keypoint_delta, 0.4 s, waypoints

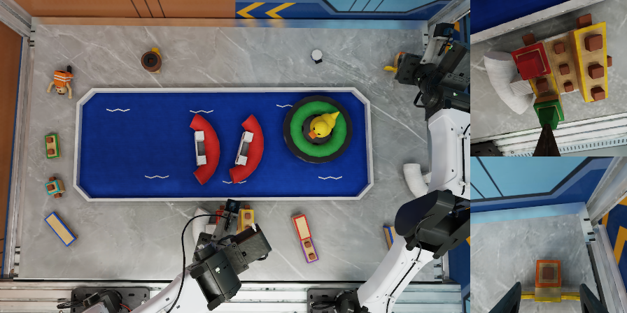R 471 795 330, 11 72 69, 99 -1 -14, 57. L -28 759 -138, -1 100 0, 96 1 -26, 0. Camera 860, 1 100 10, 100 -1 0

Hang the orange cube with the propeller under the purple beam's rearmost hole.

R498499501498495502490497506 L500495500505500500505500500
